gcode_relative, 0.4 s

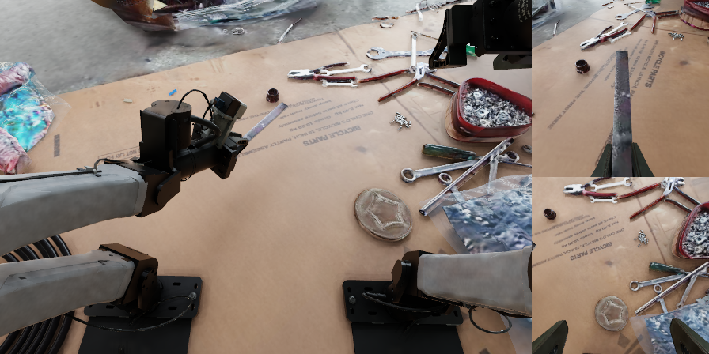R 270 -265 307, 48 2 -88, 3 -100 -1, 92. L 290 71 99, 67 -59 -45, -66 -75 -2, 18. Camera -78 11 549, 53 1 -85, 2 -100 0

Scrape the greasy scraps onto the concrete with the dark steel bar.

T2 G91 G1 X-4.9 Y32.8 Z3.8 A0.1 B7.4 C14.6 S0.0
